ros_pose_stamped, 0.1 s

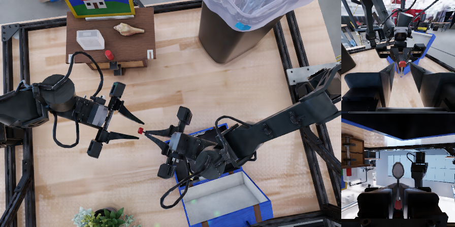R -66 43 127, 44 87 -23, -89 45 -1, 4. L -54 70 166, -43 -85 -30, -89 46 -2, 33. Camera -121 -3 697, 17 -3 -98, -15 -99 0
right_pose: {position: {x: -0.0665, y: 0.0431, z: 0.1274}, orientation: {x: -0.414, y: 0.665, z: 0.321, w: 0.533}}
right_gripper: {position: 0.0037}
left_pose: {position: {x: -0.0536, y: 0.0697, z: 0.1655}, orientation: {x: 0.414, y: -0.691, z: 0.317, w: 0.501}}
left_gripper: {position: 0.0328}

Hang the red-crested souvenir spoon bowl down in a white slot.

right_pose: {position: {x: -0.0664, y: 0.0430, z: 0.1274}, orientation: {x: -0.413, y: 0.665, z: 0.321, w: 0.533}}
right_gripper: {position: 0.0000}
left_pose: {position: {x: -0.0552, y: 0.0666, z: 0.1646}, orientation: {x: 0.415, y: -0.689, z: 0.318, w: 0.502}}
left_gripper: {position: 0.0262}
